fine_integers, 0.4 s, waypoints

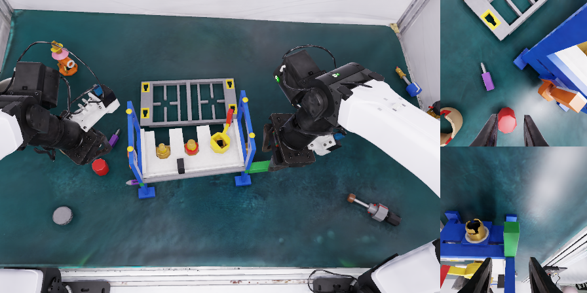R 260 -117 118, -5 29 -96, -99 -14 0, 43. L 303 240 87, 26 -36 -90, -65 -75 11, 26. Camera -14 21 724, 44 -5 -90, -2 -100 5
25976,-11674,11816,-22088,19237,3384,4260,30286,24026,8744,26701,-9484,5432,2582

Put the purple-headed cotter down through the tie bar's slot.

25973,-11675,11815,-22093,19245,3391,4310,32942,25028,6951,28370,-7030,7124,2566
